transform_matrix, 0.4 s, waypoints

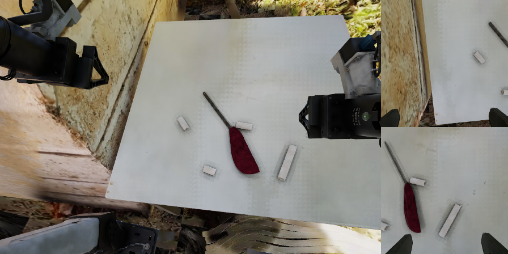R 287 -190 226, 51 12 -85, 18 -98 -3, 73. L 274 271 301, 44 -2 -90, -2 -100 2, 92. Camera 59 -5 550, 46 17 -87, 18 -98 -9
right matrix: 0.841 0.177 0.511 0.287 0.134 -0.984 0.120 -0.190 0.524 -0.032 -0.851 0.226; gripper: 0.073
left matrix: 0.897 -0.019 0.442 0.274 -0.009 -1.000 -0.025 0.271 0.442 0.018 -0.897 0.301; gripper: 0.092

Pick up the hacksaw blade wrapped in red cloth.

right matrix: 0.770 0.296 0.566 0.296 0.186 -0.952 0.243 -0.090 0.611 -0.082 -0.788 0.103; gripper: 0.072
